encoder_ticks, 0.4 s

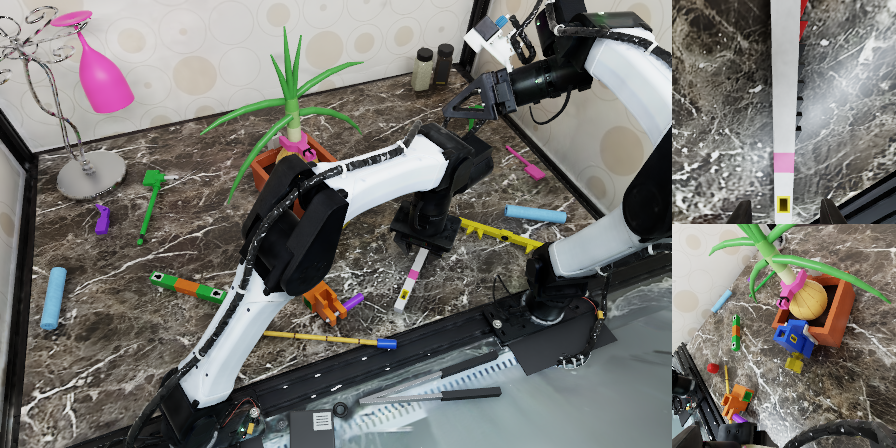R joints -14 71 69 -67 -59 -28, 266 -223 274, 40 79 -47, 59 -61 -53, 94. L joints -73 132 117 -74 0 -26, 143 -126 75, 1 -2 -100, -71 -70 1, 38. Camera -237 166 730, 59 -21 -78, -34 -94 0
1887,2854,2838,1291,1379,1730,94,1218,3545,3385,1207,2053,1749,38

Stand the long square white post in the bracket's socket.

1888,2851,2842,1290,1360,1736,95,1215,3549,3389,1196,2055,1747,39
